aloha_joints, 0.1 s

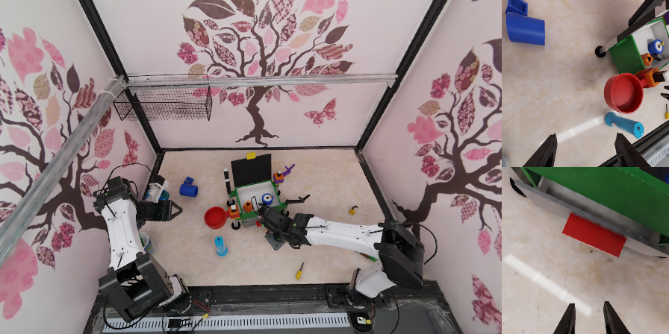R joints 59 90 56 -36 12 17, 206 -35 77, 36 17 -92, 61 -78 10, 30. L joints 30 76 70 -77 38 37, 252 335 205, 40 -46 -79, -24 -89 40, 54. Camera -125 60 888, 64 -1 -77, -3 -100 -1
[0.531, 1.323, 1.226, -1.340, 0.656, 0.646, 0.58, 1.036, 1.578, 0.985, -0.630, 0.215, 0.297, 0.31]

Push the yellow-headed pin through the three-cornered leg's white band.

[0.531, 1.323, 1.226, -1.340, 0.656, 0.646, 0.58, 1.033, 1.477, 0.959, -0.680, 0.158, 0.051, 0.33]
